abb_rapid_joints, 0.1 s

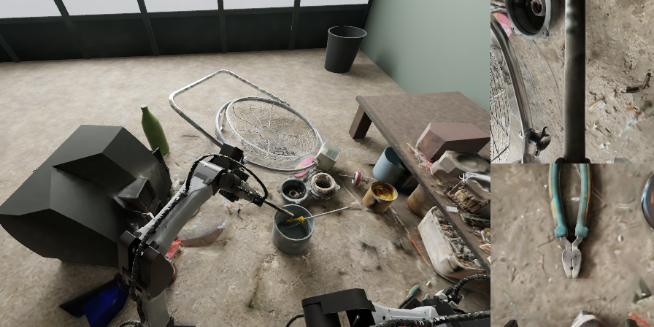R joints -87 72 48 -44 -14 -32, 57 -503 118, 26 -35 -90, -79 -61 0, 65. L joints -28 107 108 -58 7 98, 409 -9 248, 42 -36 -83, -66 50 -55, 10. Camera -64 -39 884, 68 3 -73, 3 -100 -2
T_ROB_R: MoveAbsJ [-86.7,71.9,47.9,-44.1,-14.1,-31.7], vmax, fine, tool0;
T_ROB_R: g_MoveTo 65.1;
T_ROB_L: MoveAbsJ [-28.0,107.2,108.4,-58.1,6.9,97.7], vmax, fine, tool0;
T_ROB_L: g_MoveTo 10.4;

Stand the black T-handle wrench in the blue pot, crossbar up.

T_ROB_R: g_MoveTo 65.5;
T_ROB_L: MoveAbsJ [-28.4,104.7,110.5,-55.2,9.1,97.3], vmax, fine, tool0;
T_ROB_L: g_MoveTo 0.0;
